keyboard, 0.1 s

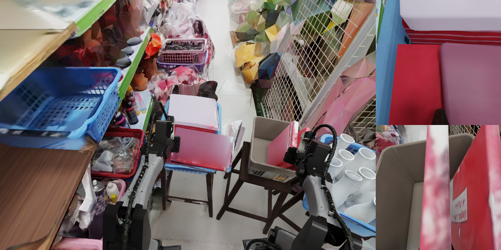R 432 714 443, 15 59 79, 93 18 -31, 16. L -95 688 494, 10 70 70, 99 1 -16, 0. Camera 1603, -2 76 65, 100 3 0

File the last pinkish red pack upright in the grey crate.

R> f7 s1 k1 x16
